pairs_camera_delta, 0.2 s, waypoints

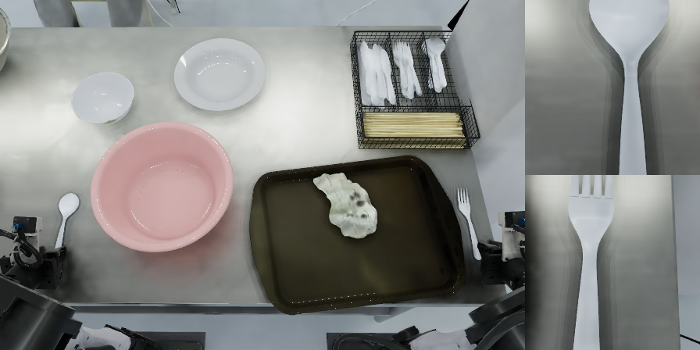R 465 148 843, -2 -33 94, 100 -6 0, 18. L -441 160 852, 2 -32 95, 100 3 -1, 39. Camera 846, -1 -44 -90

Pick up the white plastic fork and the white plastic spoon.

R: position x=-10 y=+9 z=+9 rotation rx=-1.6 ry=-1.5 rz=+0.8 grip=-14 | L: position x=+6 y=+2 z=+5 rotation rx=-1.1 ry=+1.7 rz=-0.8 grip=-15
